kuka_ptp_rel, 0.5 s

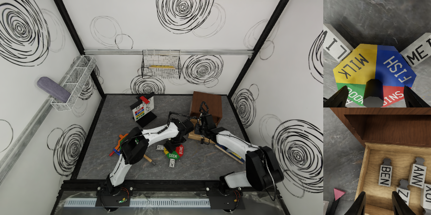R joints 18 81 45 -16 7 23, 347 -207 90, 62 7 -78, -6 -99 -14, 38. L joints -58 121 99 -68 -1 -96, 225 -34 64, 1 1 -100, 63 -77 0, 85. Camera -137 52 894, 64 -1 -77, 0 -100 1

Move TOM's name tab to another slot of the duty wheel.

R: PTP_REL {A1 -11.00, A2 -6.31, A3 -4.88, A4 -4.92, A5 -27.80, A6 -34.53}
R: GRIP(37.6)
L: PTP_REL {A1 -0.15, A2 0.09, A3 0.05, A4 -0.06, A5 -0.50, A6 35.25}
L: GRIP(86.0)
